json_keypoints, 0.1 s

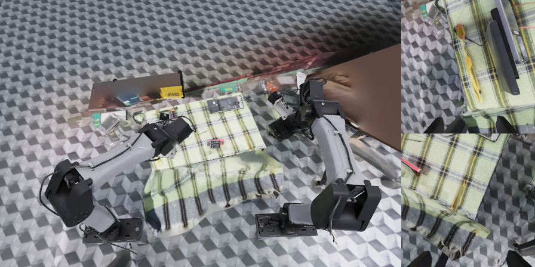R 305 -285 192, 33 26 -91, 57 -82 -3, 75. L 270 141 137, 41 25 -88, -3 -96 -29, 53. Camera -103 -17 950, 46 0 -89, -3 -100 -2
{"right": {"points": [265.2, -317.1, 301.1, 277.6, -246.1, 193.9, 331.8, -324.6, 190.7]}, "left": {"points": [220.8, 110.7, 242.1, 269.1, 105.9, 126.3, 271.2, 175.9, 147.5]}}

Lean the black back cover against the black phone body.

{"right": {"points": [265.3, -317.1, 301.3, 277.6, -245.8, 194.2, 332.1, -324.9, 190.9]}, "left": {"points": [224.5, 129.3, 260.5, 272.7, 112.3, 145.9, 281.4, 183.5, 162.7]}}
